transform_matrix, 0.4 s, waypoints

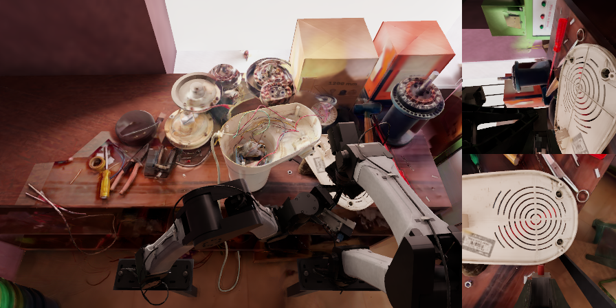R 227 -289 124, 18 -33 -93, -85 -53 2, 18. L 212 -267 113, 52 -84 -16, -8 14 -99, 12. Camera -93 20 858, 50 2 -87, 0 -100 -2
right matrix: 0.494 -0.851 0.181 0.227 -0.785 -0.526 -0.327 -0.289 0.373 0.019 -0.928 0.124; gripper: 0.018
left matrix: -0.849 -0.077 0.522 0.212 -0.528 0.135 -0.839 -0.267 -0.006 -0.988 -0.156 0.113; gripper: 0.012

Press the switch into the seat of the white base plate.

right matrix: 0.494 -0.849 0.185 0.227 -0.785 -0.527 -0.324 -0.288 0.373 0.015 -0.928 0.123; gripper: 0.022
left matrix: -0.851 -0.079 0.519 0.211 -0.525 0.134 -0.840 -0.267 -0.004 -0.988 -0.156 0.113; gripper: 0.000
